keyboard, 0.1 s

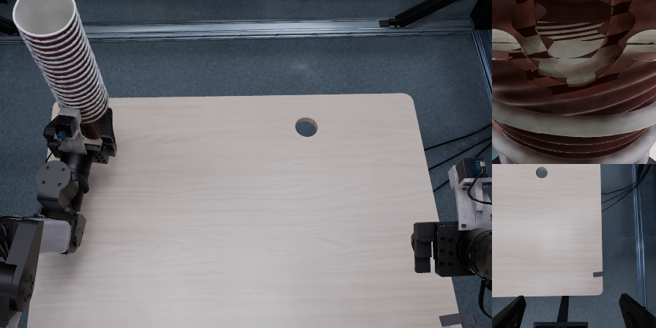R 322 776 291, -2 88 47, 100 -1 5, 95. L -259 976 613, 12 -10 99, 99 0 -12, 78. Camera 1091, 4 89 46, 100 -4 0

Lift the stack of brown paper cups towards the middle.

L> x1
